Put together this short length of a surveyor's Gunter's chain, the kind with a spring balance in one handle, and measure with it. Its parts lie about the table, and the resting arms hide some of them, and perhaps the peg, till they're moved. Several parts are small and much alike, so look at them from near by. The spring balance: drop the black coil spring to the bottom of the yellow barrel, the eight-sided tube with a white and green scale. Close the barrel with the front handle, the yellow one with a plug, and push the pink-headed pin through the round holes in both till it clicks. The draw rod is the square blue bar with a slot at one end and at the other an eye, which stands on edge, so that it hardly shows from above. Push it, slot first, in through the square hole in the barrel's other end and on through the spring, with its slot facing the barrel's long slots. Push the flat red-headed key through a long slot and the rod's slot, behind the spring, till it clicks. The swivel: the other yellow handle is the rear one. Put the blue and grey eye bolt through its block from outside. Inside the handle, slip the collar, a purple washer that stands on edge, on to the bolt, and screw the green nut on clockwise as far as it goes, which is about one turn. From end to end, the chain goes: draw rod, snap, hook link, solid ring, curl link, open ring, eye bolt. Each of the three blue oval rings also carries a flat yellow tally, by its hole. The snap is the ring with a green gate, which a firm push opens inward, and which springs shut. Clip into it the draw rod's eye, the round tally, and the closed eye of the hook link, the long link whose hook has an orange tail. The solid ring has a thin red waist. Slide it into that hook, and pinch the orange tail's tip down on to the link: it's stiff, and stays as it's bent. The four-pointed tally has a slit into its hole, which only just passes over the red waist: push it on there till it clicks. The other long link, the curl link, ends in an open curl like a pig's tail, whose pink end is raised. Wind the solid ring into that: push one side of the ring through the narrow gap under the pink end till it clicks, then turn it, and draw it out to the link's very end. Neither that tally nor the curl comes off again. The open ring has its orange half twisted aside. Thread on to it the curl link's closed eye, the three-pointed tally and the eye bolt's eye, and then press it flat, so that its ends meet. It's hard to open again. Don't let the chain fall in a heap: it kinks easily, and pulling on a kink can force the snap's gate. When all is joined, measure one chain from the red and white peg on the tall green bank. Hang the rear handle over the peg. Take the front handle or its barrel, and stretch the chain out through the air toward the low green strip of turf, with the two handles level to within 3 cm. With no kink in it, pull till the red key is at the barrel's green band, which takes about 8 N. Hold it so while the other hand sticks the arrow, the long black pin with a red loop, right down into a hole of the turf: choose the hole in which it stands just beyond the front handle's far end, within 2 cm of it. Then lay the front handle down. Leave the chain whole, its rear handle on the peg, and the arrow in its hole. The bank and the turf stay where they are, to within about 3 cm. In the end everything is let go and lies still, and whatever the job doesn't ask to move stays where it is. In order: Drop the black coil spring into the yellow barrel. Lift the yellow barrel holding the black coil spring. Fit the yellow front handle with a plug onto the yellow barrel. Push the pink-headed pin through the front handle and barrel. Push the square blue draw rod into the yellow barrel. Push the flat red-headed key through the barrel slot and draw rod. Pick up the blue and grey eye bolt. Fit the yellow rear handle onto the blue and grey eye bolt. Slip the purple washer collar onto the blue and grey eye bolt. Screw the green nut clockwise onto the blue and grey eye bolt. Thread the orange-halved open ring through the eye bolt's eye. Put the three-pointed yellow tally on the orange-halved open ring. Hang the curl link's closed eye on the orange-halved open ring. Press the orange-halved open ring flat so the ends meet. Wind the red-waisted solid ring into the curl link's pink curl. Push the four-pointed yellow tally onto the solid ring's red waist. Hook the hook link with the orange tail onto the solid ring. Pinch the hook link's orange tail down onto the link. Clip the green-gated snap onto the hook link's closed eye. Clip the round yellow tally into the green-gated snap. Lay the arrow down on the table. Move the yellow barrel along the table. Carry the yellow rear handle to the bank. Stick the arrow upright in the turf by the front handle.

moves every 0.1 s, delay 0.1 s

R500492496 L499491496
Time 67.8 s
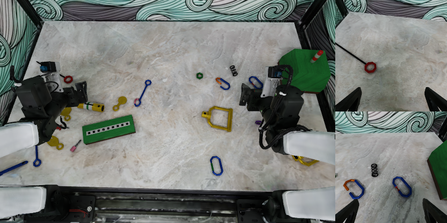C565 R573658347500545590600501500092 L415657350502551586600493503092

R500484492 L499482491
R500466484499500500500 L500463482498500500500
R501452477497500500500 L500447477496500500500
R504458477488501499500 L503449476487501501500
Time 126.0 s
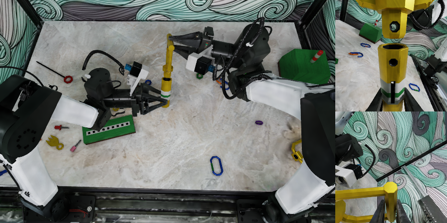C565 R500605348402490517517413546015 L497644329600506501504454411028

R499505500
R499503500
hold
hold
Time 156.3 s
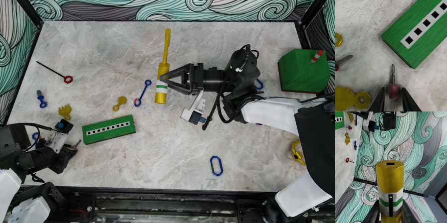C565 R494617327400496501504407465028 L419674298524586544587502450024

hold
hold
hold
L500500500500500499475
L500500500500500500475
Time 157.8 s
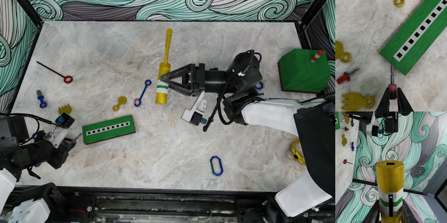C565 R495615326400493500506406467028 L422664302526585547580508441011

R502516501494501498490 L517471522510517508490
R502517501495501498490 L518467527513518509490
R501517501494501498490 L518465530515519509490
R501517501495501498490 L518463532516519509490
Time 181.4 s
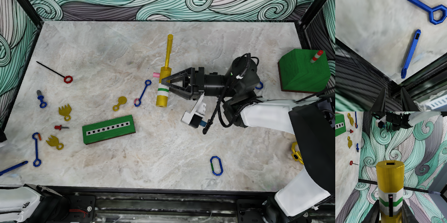C565 R495620327400495503504404472028 L362660282494600503567506426022

L505502489496500493500
L506501491496500494500
L508500493497501495500
L509499494497501495500
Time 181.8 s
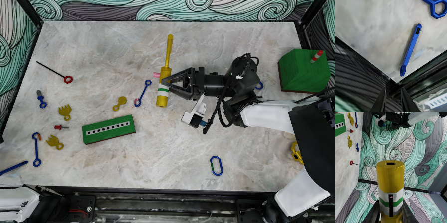C565 R495620327400495503504404472028 L361661281495600502568505427022

L509499495497501495500
L509499495498501495500
L509499495498501495500
L509499495498501495500
L509499495498501495500
L510499496498501495500
L510499496498501495500
L509499496498501495500
L510499496498501495500
L509499496498501495500
L509499496498501495500
L510499496498501495500
L510499496498501495500
L510499496498501495500
L509499496498501495500
L509499496498501495500
L508499496498501495500
L507499497498501496500
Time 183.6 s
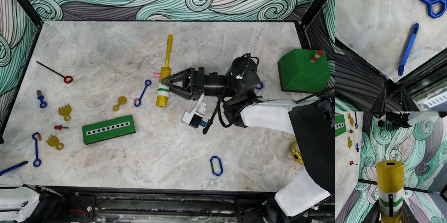C565 R495620326400495502504404472028 L361661280496600501568504427022

L507499497498501496500
L507500497498501496500
L507500497498501496500
L506500497498501496500
L506500497498501496500
L506500497498501496500
L506500497499501496500
L506500497499501496500
L506500497499501497500
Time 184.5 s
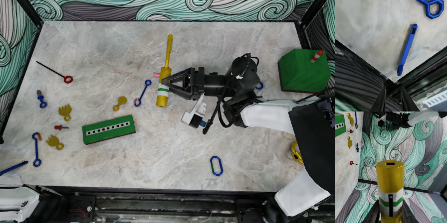C565 R495620326400495502504404472028 L362660280497600501568502426022

L505500498499501497500
L505500498
L505500498
L505500499
L504500499
L504500499
L504500499
L505500499
L505500499
L504500499
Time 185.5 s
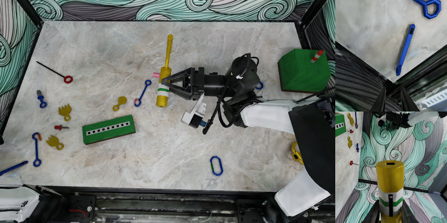C565 R495620326400495502504404472028 L362660280498600500567501426022

L503500499
L503500499
L503500499
L503500499
L503500499
L503500499
L503500500
hold
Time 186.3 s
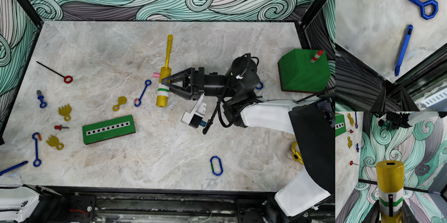C565 R495620326400495502504404472028 L363660280499600500567500426022

hold
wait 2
L503510499
L504518497500499500500
L506524496
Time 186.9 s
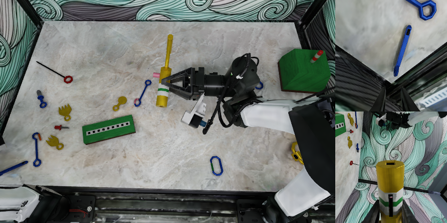C565 R495620326400495502504404472028 L363661279499600500567500426022

L505520497
L501517499
L498515500
L500517499
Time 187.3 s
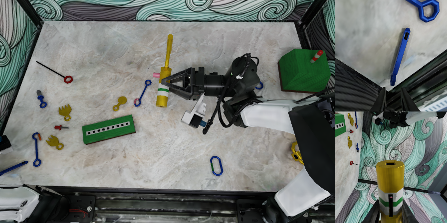C565 R495620326400495502504404472028 L364666279500600499567500426022

L501516498
L501515498
L500514498
L501514498
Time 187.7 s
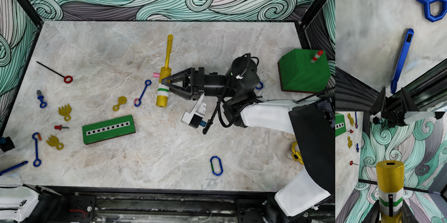C565 R495620326400495502504404472028 L365670279500600499567500426022

L501512498
L501509498
L501507498
L502506498
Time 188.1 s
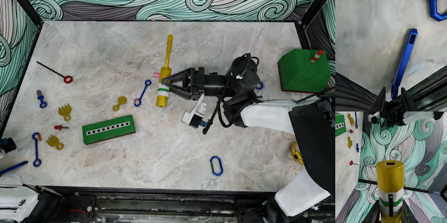C565 R495620326400495502504404472028 L364671279499600500567500426022

L503506498
L503506497
L504506497
L504506497
L504505497
L503505497
L504505497
L503505497
L503505497
L503505497
L504505497
L504505497
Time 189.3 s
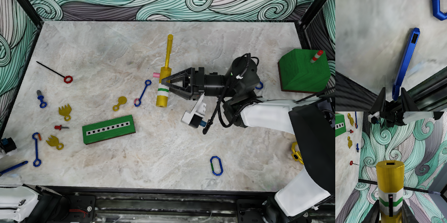C565 R495620326400495502504404472028 L364672279499600500567501426022

L503504498
L502503499
L501503499
L502503499
L502503498
L502503499
L502503499
L502503498
L502503498
L502503498
L502503498
L502503498
L501502499
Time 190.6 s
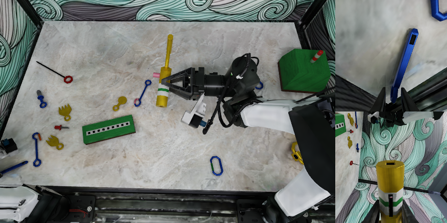C565 R495620326400495502504404472028 L365673278500600500568500426022

hold
hold
hold
L500501500499500500478
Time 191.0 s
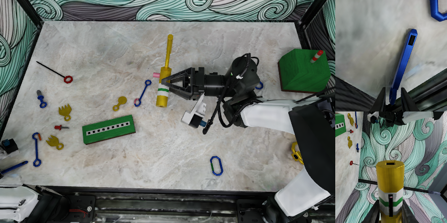C565 R495620326400495502504404472028 L365673278500600500568500426015

L500500500499500500478
L500500500499500500492
L501500500499500500494
L501500500499500500495
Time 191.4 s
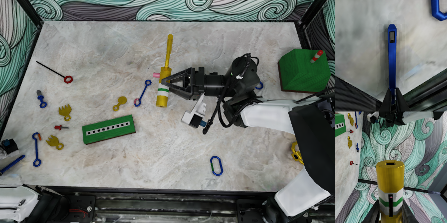C565 R495620326400495502504404472028 L365673278500600500568500426006

L501500500499500500495
R508494510492504501490 L501491500
R516488520485507503490 L501482500
R515488519486507503490 L505474510505495502495
R509489513491505502490 L506467522511490506495
R501490505497502502490 L511468532517486506495
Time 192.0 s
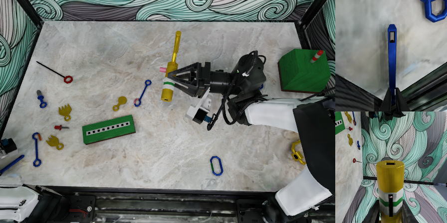C565 R500619331401495509504401485028 L365667280496600503571505430006

R499491502 L517473539522485504495
R499492502 L524480539524484499495
R499492502 L528483540525484496495
R498492502 L528480541526485494495
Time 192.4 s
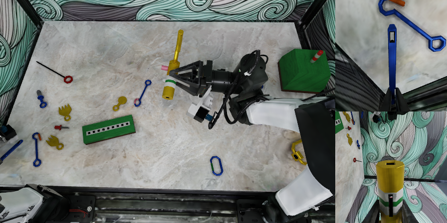C565 R500619331401495509504401486028 L373662289494598520580517442006

R498492502 L530478542527485492495
R499492502 L532477541527487489495
R499492502 L535477540527488486495
R499492502 L525481531521491489495
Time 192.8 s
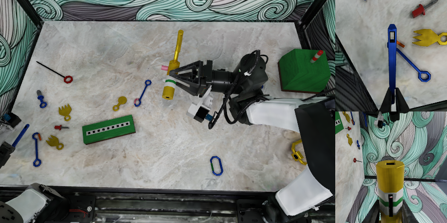C565 R500619331401495509504401487028 L382658297498593537587520455006

R499492502 L528480529520493487495
R499492502 L531478529520494485495
R499493502 L527481525517496488495
R498494502 L531479524517496485495
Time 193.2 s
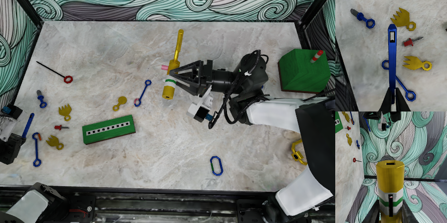C565 R500618332401494510504401486028 L391654303507586550593513465006

R499496501 L535478524517497483495
R499497500 L530480521515498485495
R499497500 L534478521515499483495
R499498500 L537477520514499481495
